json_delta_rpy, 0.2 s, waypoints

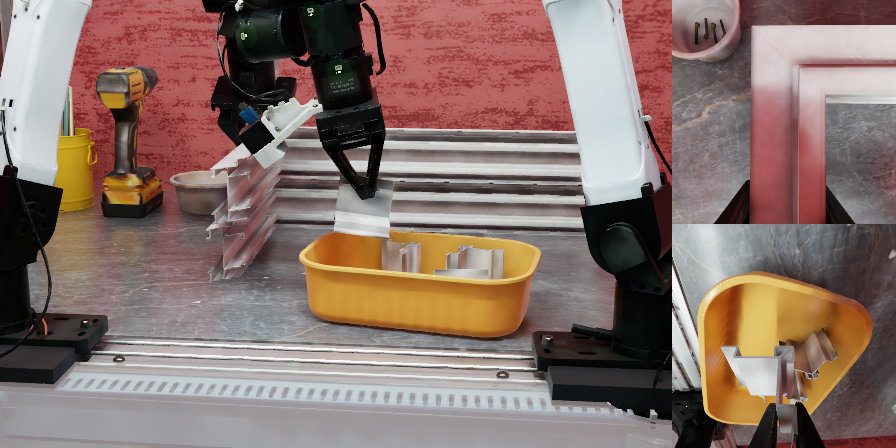R 154 -36 139, 10 -20 -97, 99 10 8, 10. L 418 122 131, 45 1 -89, 0 -100 -1, 37. Camera -870 -114 351, 96 10 -24, 10 -99 0

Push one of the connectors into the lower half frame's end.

{"right": {"position": {"x": 0.7, "y": 3.3, "z": 3.0}, "rotation": {"roll": 0.6, "pitch": -0.5, "yaw": 0.0}, "grip": 0.00}, "left": {"position": {"x": 0.5, "y": -1.0, "z": -2.9}, "rotation": {"roll": 0.3, "pitch": 0.2, "yaw": -0.3}, "grip": 0.00}}
